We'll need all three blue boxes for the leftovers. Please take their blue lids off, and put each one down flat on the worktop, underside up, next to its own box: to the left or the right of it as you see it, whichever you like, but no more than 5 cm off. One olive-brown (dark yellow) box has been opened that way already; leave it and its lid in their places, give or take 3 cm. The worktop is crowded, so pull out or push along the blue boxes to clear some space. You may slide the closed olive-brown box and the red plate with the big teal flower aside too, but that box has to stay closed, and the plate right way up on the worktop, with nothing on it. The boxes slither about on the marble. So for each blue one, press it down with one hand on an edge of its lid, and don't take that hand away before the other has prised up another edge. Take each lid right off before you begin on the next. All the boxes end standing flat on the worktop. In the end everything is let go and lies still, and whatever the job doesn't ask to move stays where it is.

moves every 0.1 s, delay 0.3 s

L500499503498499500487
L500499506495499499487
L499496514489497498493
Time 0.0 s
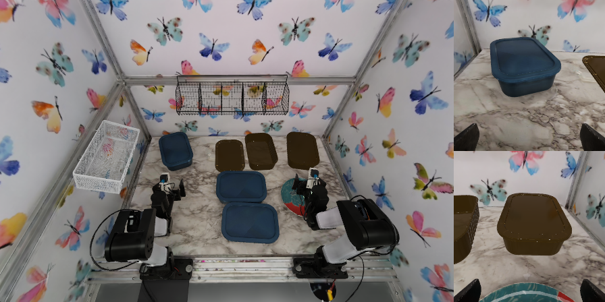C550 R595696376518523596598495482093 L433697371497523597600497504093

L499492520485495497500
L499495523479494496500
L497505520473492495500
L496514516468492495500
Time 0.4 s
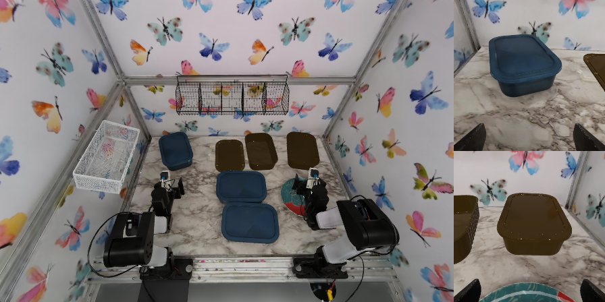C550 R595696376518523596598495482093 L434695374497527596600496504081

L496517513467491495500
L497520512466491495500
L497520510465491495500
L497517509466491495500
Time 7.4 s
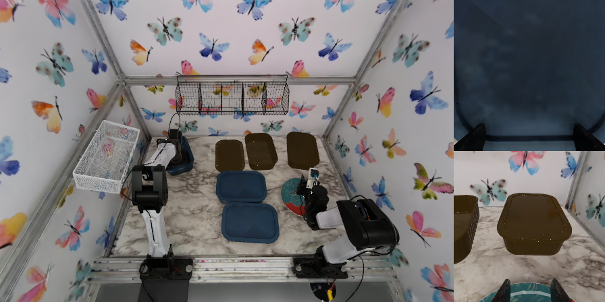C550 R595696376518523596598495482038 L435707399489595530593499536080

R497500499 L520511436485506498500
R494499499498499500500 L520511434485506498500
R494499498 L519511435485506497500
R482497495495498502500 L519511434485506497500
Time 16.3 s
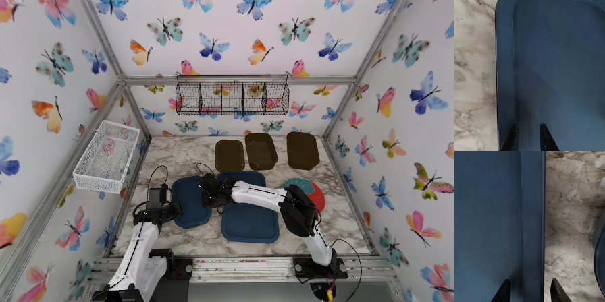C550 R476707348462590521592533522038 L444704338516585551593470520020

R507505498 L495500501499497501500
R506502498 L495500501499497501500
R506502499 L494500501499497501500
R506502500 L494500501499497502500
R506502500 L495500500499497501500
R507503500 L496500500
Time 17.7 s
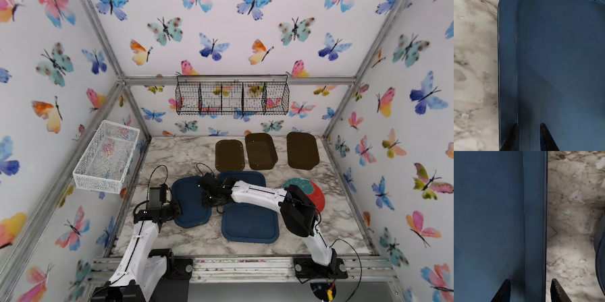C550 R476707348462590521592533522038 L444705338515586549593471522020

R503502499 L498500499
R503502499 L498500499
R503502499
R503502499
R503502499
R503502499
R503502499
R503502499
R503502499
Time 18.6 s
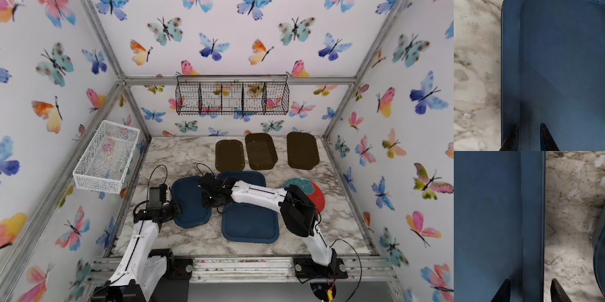C550 R476707347463591520592533522038 L443705338514586549593471523020

R503502499
R503502499
R503502499
R503502499
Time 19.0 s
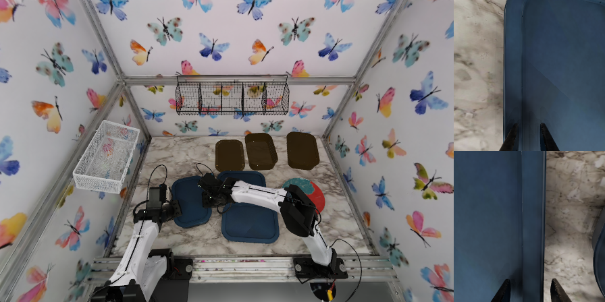C550 R476707347463591520592532523038 L443705338513586549593472524020

R502502499
R502502499500500500462 L501501498
R502502499500500500462 L501503497499501500500
R506505498500501498478 L502506495497501500500
R509507497499501496482 L502507495497501500500
R513507497499502493482 L502507495497501500500
R516507497499502491482 L502508494497501500500
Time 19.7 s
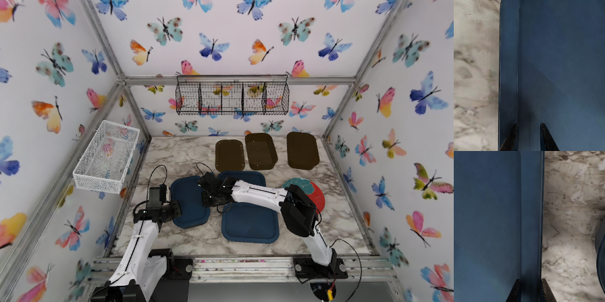C550 R475706348461590520591534524018 L443705338513587548593472524020

R518504496500502488490 L502508494497501500500
R522501496500502484490 L502508494497501500500
R521497496501502482490 L501508494497501500500
R520495496501502480490 L501509493496500500500
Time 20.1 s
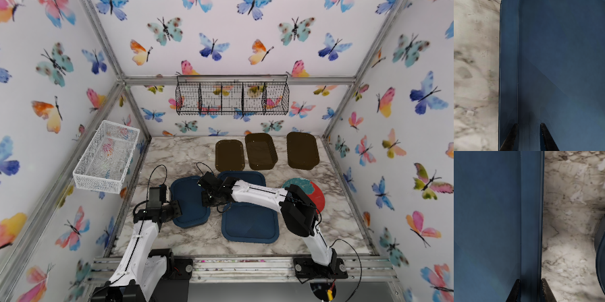C550 R476706348462590520591534523018 L443705338513586549593472524020

R517493496502502481490 L501509493496500500500
R514490497502501482490 L501509493496500500500
R510491497502501485490 L501509493496501500500
R507491497502501487490 L501510493496501500500
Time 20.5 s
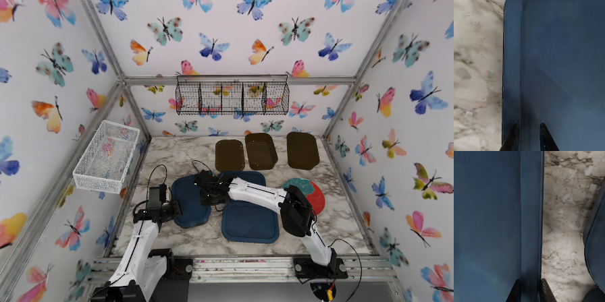C550 R476702348471593522594524524018 L443704338514586549593472524020

R503492497501501491490 L499501494497501502500
R498492498501501495490 L497493495498501503500
R495492498500501500490 L489481496499501506500
R493491498500501503490 L483468499502501508500
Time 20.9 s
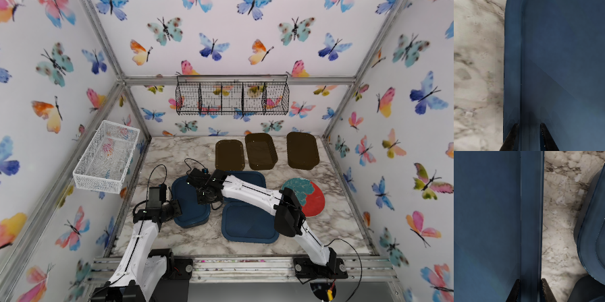C550 R475698348481595524596513525018 L443704338514586549593472524020

R491490499501501505490 L480462502505501509500
R490486499500501508490 L477464498505502510500
R489482499500501510490 L473469493504503510500
R489480499499501512490 L474475492504503510500
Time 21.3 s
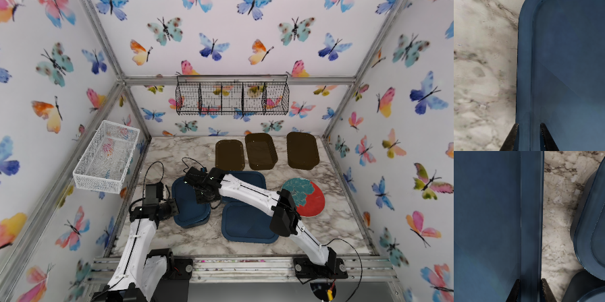C550 R476696348484596524596510525018 L439698337509587548593476527020

R488473500499501516490 L481478495506504509500
R486465501499501519490 L489482499507506508500
R483457502499500525490 L495485504509505506500
R478450506500500530490 L499486509511505505500
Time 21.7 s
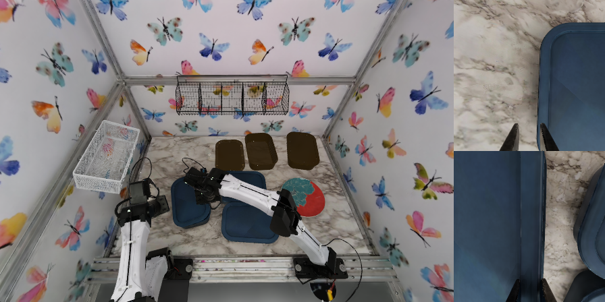C550 R475697347482596522596512525019 L430688336499585552594483530020

R484447508501500533490 L504487513513504502500
R488444510502500535490 L506489515513503500500
R502450509502500533490 L512493517512503494500
R511453509502500531490 L517495519510504488500
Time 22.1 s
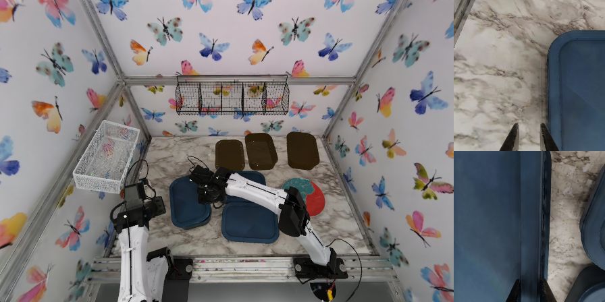C550 R476694345471594517594524524018 L427684335494582557595487528020

R514458509503500528490 L520495519509504486500
R516459509503500527490 L523495520509504483500
R517461509504500527490 L525496520509504482500
R520463508504500526490 L527496520509504481500
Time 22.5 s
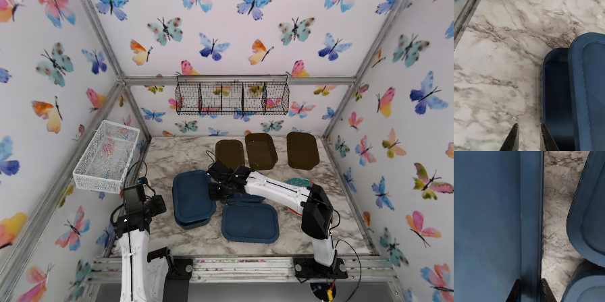C550 R485689346456589514589541520018 L428682337497577564594481527020

R521461511505501528490 L529495521509505479500
R521458513506502529490 L531493523510505477500
R512459512507501527490 L527493520509505480500
R503458511507501528490 L529492521509505478500
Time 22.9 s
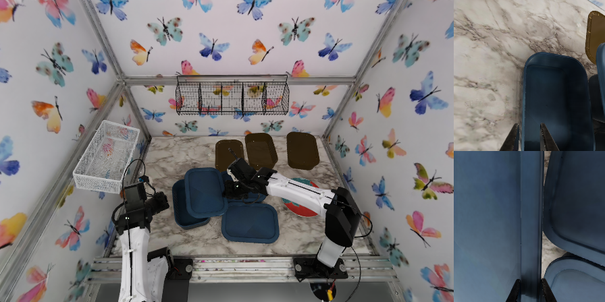C550 R498687347445582513583554514018 L433683341509574567590465526020

R497457510507501530490 L532491522510505476500
R495458508505501532490 L535490524511505473500
R494455508505502534490 L537489524512505471500
R493451510506502535490 L540485523511506471500
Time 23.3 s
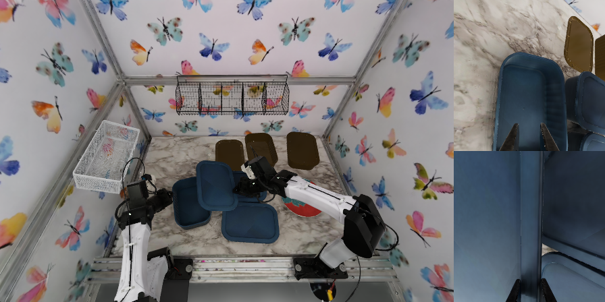C550 R508684350433573516574566509018 L440683346524568569581447524020

R492449508507502535490 L543482522511508471500
R493448508508501534490 L549479517510511473500
R495447507509501534490 L552478513509512474500
R494448506509500529490 L543479508508511479500
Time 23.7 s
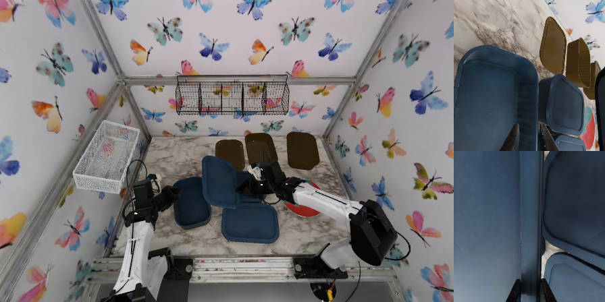C550 R511682351421558518560580503018 L449685351541557572565427521020

R496448505510500528490 L543478506508511480500
R497446504510500529490 L545479505507511480500
R499451502510500526490 L542482503506511482500
R501451502510500526490 L543481502506512481500
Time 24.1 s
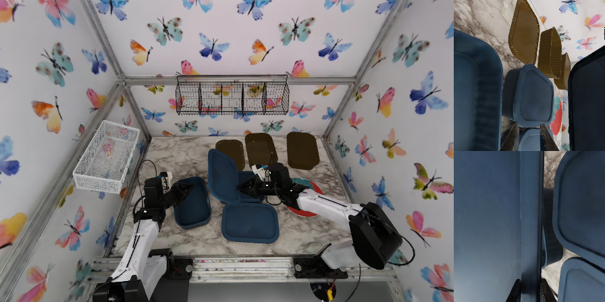C550 R512680352413544522544590499018 L461683354557545569550415515020

R502449501511501527490 L544478503507512480500
R503452500511500525490 L540479502507511482500
R504455500510500525490 L543478500508512481500
R504457500509500525490 L542475500508511481500
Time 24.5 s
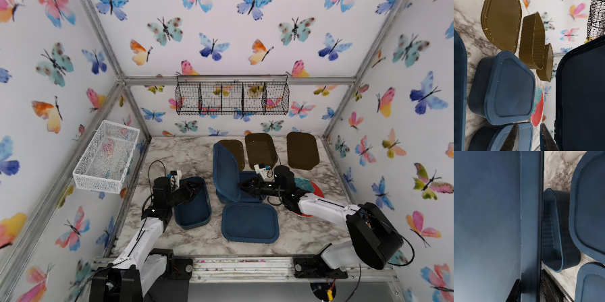C550 R513676353407527525527596497018 L474681356570533564534407512020

R504461499509500523490 L540476498508511482500
R504467497508500520490 L536475497508510483500
R504468497508500517490 L529475498509508484500
R504471497508500515490 L526477497509507486500
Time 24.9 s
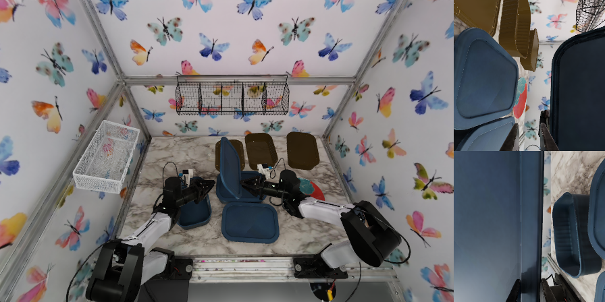C550 R515673354405512529512599496018 L486680357580522556520403511020

R504474497507500513490 L522479496508506488500
R504476497507500512490 L518479496508505489500
R504477497508500511490 L514481496508505491500
R504478497508500510490 L512484496508504492500
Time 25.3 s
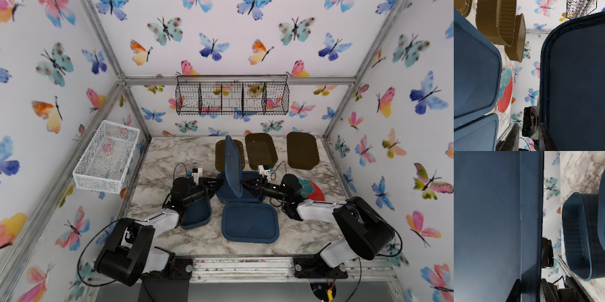C550 R515672354405504530502600494018 L495678357586512550508401510020

R504479497508500509490 L512484496507504493500
R504480497507500508490 L513484495507504493500
R504481497507500508490 L513484496507504493500
R503481497507500508490 L511485497507503494500
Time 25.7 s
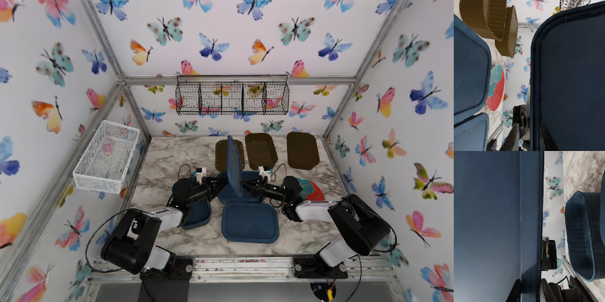C550 R516673354405501530499600492018 L499677357588506548502400509020

R503481497507500507490 L508485497507503495500
R503479497508500507490 L505484497508502496500
R503477497508500507490 L504484497508502497500
R503477497508500507490 L504486497507502497500
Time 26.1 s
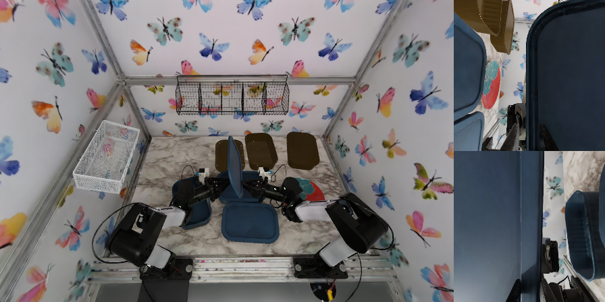C550 R516674354405500530497600491018 L501677357589503546498400509020

R503478497508500507490 L504488497506502497500
R503478497508500507490 L504488497506502498500
R503478497509500506490 L504489497506502498500
R503479497508500506490 L504489497506502498500
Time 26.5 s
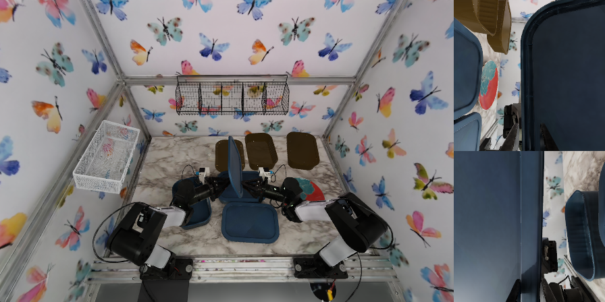C550 R516674354405500530497600491018 L502676357589501546497400508020

R503479497508500506490 L504489496506502498500
R503479497508500506490 L504489496506502498500
R503479498508500506490 L504490496506502498500
R503479497508500506490 L504490496506502498500
R502479497508500506490 L504490496506502498500
R502480497508499506490 L504490496506502498500
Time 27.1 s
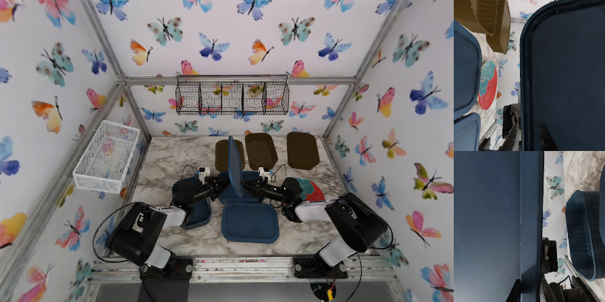C550 R516674354405500530497600491018 L502675357589501546497400508020

R502480497508499506490 L504489496506502498500
R502481497508499506490 L503491497505502498500
R502482497507500505490 L502494498504501499500
R502483497507500505490 L502495498503501499500
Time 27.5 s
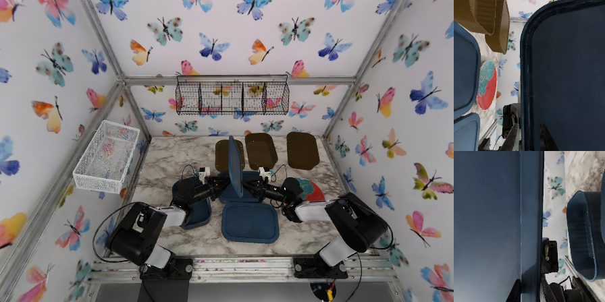C550 R516673354405499531496600492018 L502675357589500546496400506020

R502483497506500505490 L502496498
R501483497507499505490 L502496498
R501483497507499505490 L502497498
R501483497507499505490 L502497498
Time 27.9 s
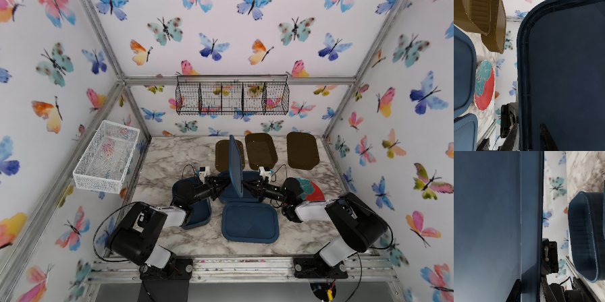C550 R516673354405498531495600492018 L502674357589498545495400505020

R501483497507499505490 L502497498
R501483497507499505490 L501497499
R501484498506500504490 L501497499
R501487498505500503490 L501497499
R501491498504500503490 L501497499
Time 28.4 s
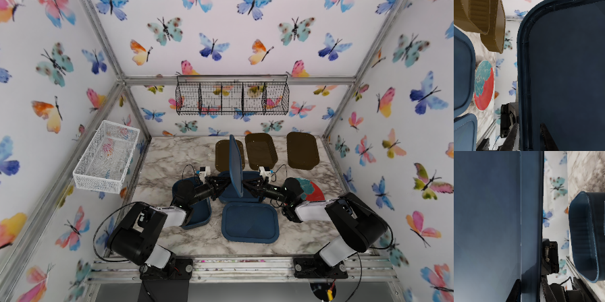C550 R516672354405497531495600493018 L503674357589498545495400504020

R501491498503500502490 L501497499
R501492498503500502490 L501498499
R501494499 L501498499
R501494499 L501499499
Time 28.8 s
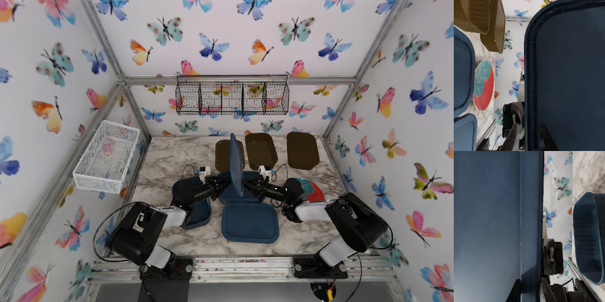C550 R516671354405495531493600496018 L503673357589497545495400504020

R501494499 L501499499
R501495499 L506500500
R501497499501500501490 L512502502500502499500
R500499500 L519503505500502497500
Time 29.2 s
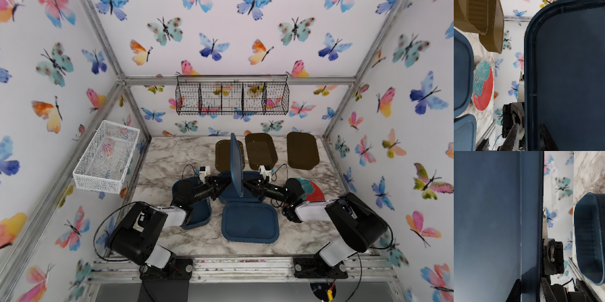C550 R517670354405494531493600496018 L503673357589497545495400503020

R500501500499500500490 L520503507500501496500
R500502500 L518501507500501496500
L514496507501500496500
L511494507501499497500
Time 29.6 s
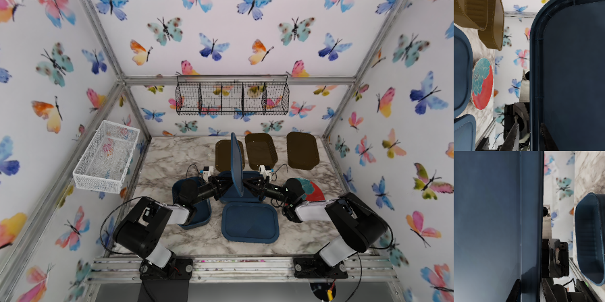C550 R517670354405494531492600497018 L507675357591497542494400504020

L509495506
L506497504
L505499504
L506500504
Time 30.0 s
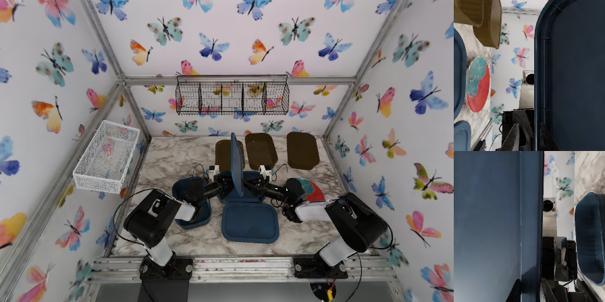C550 R517670354405494531492600496018 L512675359591494541492400504020

L507501504
L505502504
L504502503
L502502502
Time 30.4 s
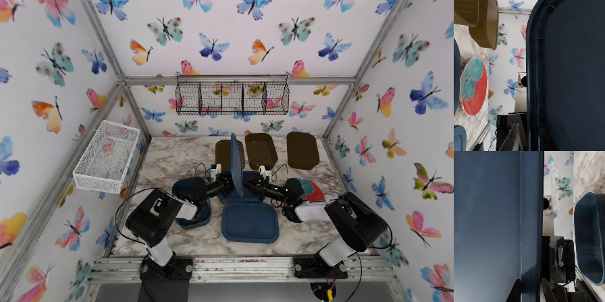C550 R517670354405494531492600496018 L514674360591493541491400503020

R499500499 L501502502
R499500498 L501502502
R499500498 L501502502
R499500498 L501502502
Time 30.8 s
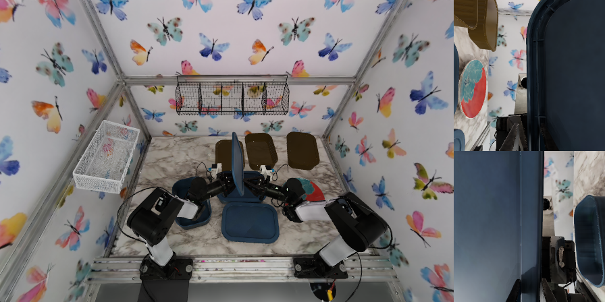C550 R517670355405494532492600496018 L515674361590493542490401503020

R498500498 L501502501
R498500498 L501502501
R499500498 L500502501
R498500498 L500502501
R498500498 L501502501
R498500498 L501502501
R498500498 L500502501
R498500498 L500502501
R498500498 L500502501
R499500498 L501502500
R499500498 L501502500
R499500498 L501502500
R499500498 L500502501
R499501498 L500502501
R499500498 L500502501
R499501498
R499501498
R499500498
R499500498
R499501498
R499501498
R499500498
R499501498 L500501499499499500480
R499500498 L500500500499499500480
L500500500500500499494
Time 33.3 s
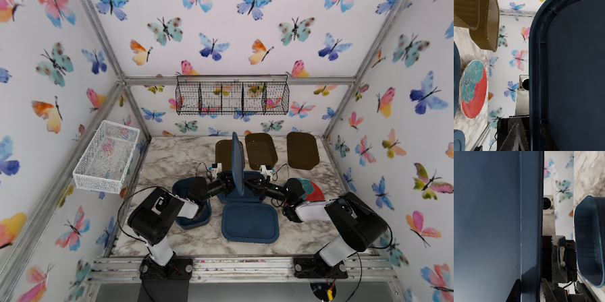C550 R517670355406494532492600496018 L515674361590493542491401504020

hold
hold
hold
hold
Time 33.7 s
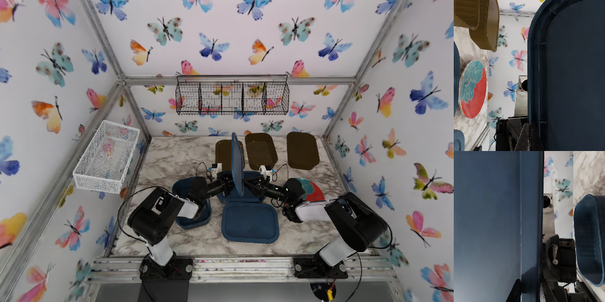C550 R517670355405494532492600496018 L515674361590493542490401505002

hold
hold
hold
hold
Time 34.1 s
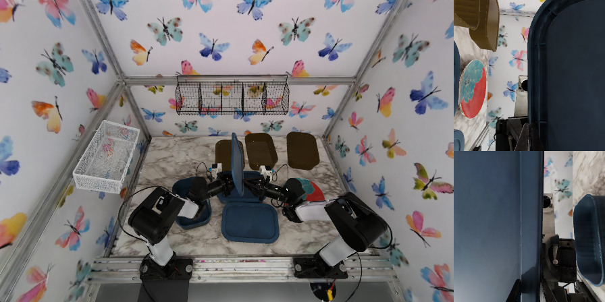C550 R517671355405494532492600495018 L515675361590493542490401505002

hold
R500499500501499500520
R500499500501499500520
R500499500501500500517
R501499503 L499498499
R502499505 L500498499
R503499506500503500500 L499498499
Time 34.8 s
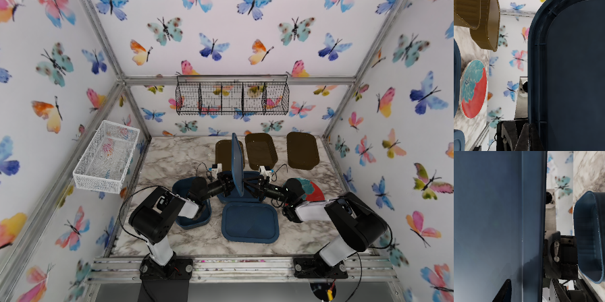C550 R517671353405494529493600496036 L515675362590493542490401505002

R505499507500504500500 L499498499
R506499506501504500500 L499498499
R516498507501505499500 L493498498500499501499
R526498508502507498500 L486499496
R531500509503507495500 L474502501500499507499
R531505511502508491500 L464502507501499512499
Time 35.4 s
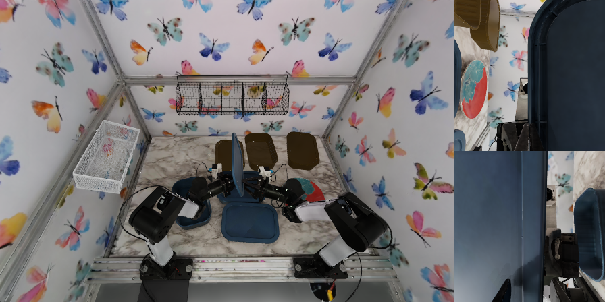C550 R516670353404494528493600496037 L515675362590493542490401505002

R524510510501506487500 L460503516502499518499
R519517509498505484500 L464508519501501523499
R513519508497504486500 L479510513499504519499
R512519510496504486500 L479514513497504520499
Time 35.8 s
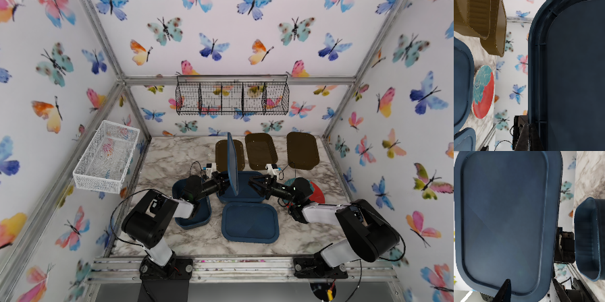C550 R524667354405494532495600501037 L507676364589499546497400504002

R512516512497504485500 L475519513496504522499
R512512511498504487500 L478513510497503518499
R513510511499504487500 L475509513498503520499
R515513510499504485500 L473512512497504522499
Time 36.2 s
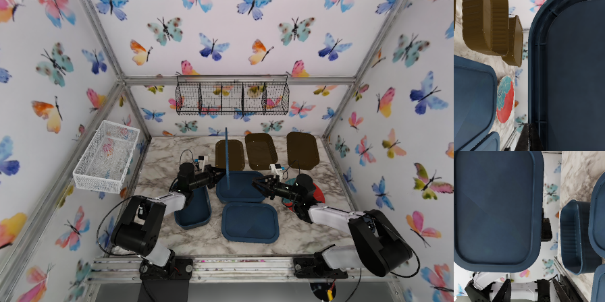C550 R527669354406506533506600501037 L498678371587516546516401503002

R513512510499504487500 L477509509497504518499
R514511510499504487500 L473514512497503519499
R515512509499504485500 L472524511494503522499
R514511509499504487500 L476521509494502518499
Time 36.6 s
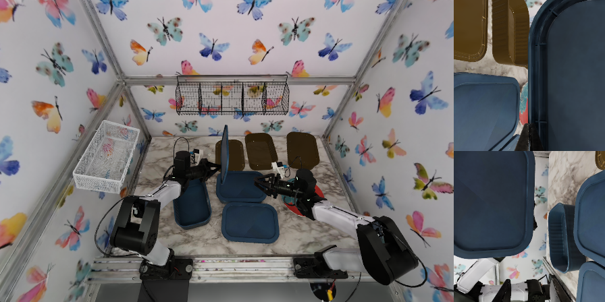C550 R529670355407515533516599501037 L491679378583531546533406503002

R516509509500504486500 L471518513495500520499
R517511510500505485500 L468517513496500522499
R516510510500506487500 L473514512496500518499
R517510510500506486500 L469515514496500520499
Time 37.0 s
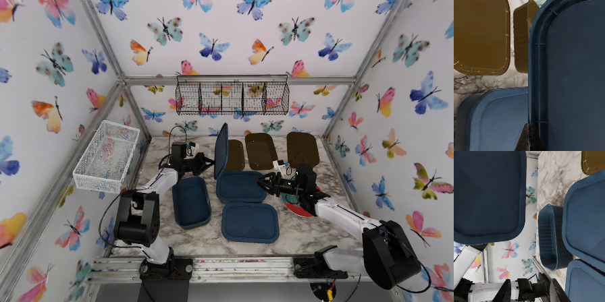C550 R531672356409525533527596502037 L483681385576547545552414501002

R519511510500505484500 L466518514495500522499
R518508511500505486500 L472514512496500518499
R518509510500505485500 L468514513496499520499
R519513508499505484500 L465515513495499522499
